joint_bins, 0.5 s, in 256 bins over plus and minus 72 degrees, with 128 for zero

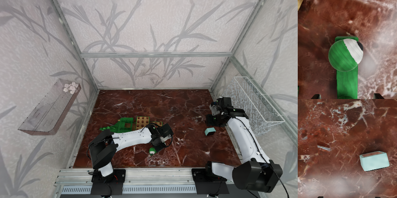R joints -7 71 67 -66 0 -2, 265 -337 187, 34 -4 -94, -9 -100 1, 51. L joints -62 98 68 -48 0 -2, 162 -6 77, 9 -19 -98, -87 -49 1, 52. Camera -116 56 886, 64 0 -77, -1 -100 -1

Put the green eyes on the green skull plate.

128 128 127 128 128 128 140 128 128 128 128 129 128 140
